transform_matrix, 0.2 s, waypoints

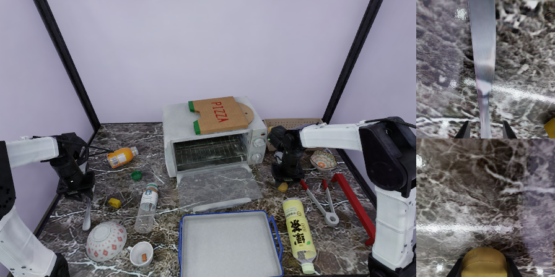R 337 -251 14, 3 -2 -100, -1 -100 2, 38. L 285 443 38, 2 2 -100, 27 -96 -1, 30. Camera -159 22 684, 75 0 -66, -2 -100 -2
right matrix: 1.000 -0.009 0.030 0.337 -0.008 -1.000 -0.016 -0.251 0.030 0.016 -0.999 0.014; gripper: 0.038
left matrix: 0.964 0.266 0.021 0.285 0.266 -0.964 0.019 0.443 0.025 -0.012 -1.000 0.038; gripper: 0.030

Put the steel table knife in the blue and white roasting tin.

right matrix: 1.000 -0.009 0.021 0.335 -0.008 -1.000 -0.017 -0.251 0.021 0.016 -1.000 0.013; gripper: 0.000
left matrix: 0.964 0.266 -0.002 0.280 0.266 -0.964 0.010 0.442 0.001 -0.010 -1.000 0.020
